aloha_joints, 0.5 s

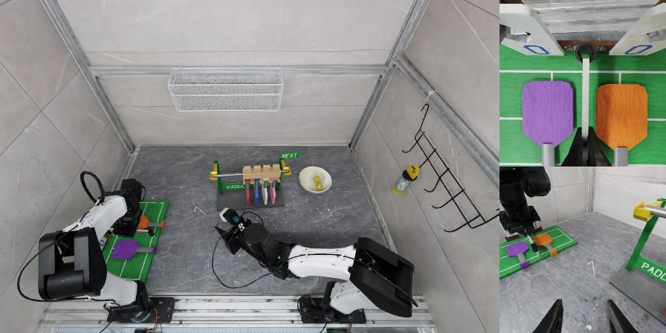R joints 63 80 30 34 12 3, 220 46 173, 62 74 -27, 77 -64 1, 43. L joints 8 85 51 -51 -24 -78, 246 411 73, 2 41 -91, 100 -5 0, 5. Camera -128 -44 890, 64 0 -77, 0 -100 0
[0.143, 1.490, 0.893, -0.893, -0.426, -1.367, 0.05, 1.102, 1.394, 0.531, 0.587, 0.215, 0.049, 0.46]

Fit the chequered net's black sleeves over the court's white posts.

[0.141, 1.505, 0.884, -0.866, -0.435, -1.381, 0.00, 1.102, 1.394, 0.531, 0.587, 0.215, 0.049, 0.47]
